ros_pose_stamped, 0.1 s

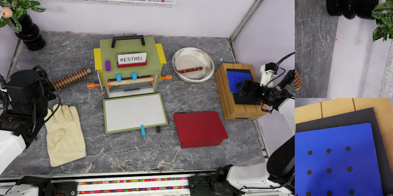R 366 -484 119, 69 -2 -73, -19 -97 -15, 85. L 365 317 203, 88 28 -38, 36 14 92, 41. Camera 12 22 734, 44 -10 -89, -5 -99 9
right_pose: {position: {x: 0.3655, y: -0.4841, z: 0.1186}, orientation: {x: -0.922, y: 0.116, z: -0.368, w: 0.037}}
right_gripper: {position: 0.0848}
left_pose: {position: {x: 0.3649, y: 0.3175, z: 0.2031}, orientation: {x: 0.484, y: 0.677, z: 0.443, w: 0.335}}
left_gripper: {position: 0.0405}

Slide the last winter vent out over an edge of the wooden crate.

right_pose: {position: {x: 0.3638, y: -0.4745, z: 0.1159}, orientation: {x: -0.924, y: 0.110, z: -0.363, w: 0.043}}
right_gripper: {position: 0.0849}
left_pose: {position: {x: 0.3648, y: 0.3175, z: 0.2029}, orientation: {x: 0.484, y: 0.677, z: 0.442, w: 0.334}}
left_gripper: {position: 0.0404}
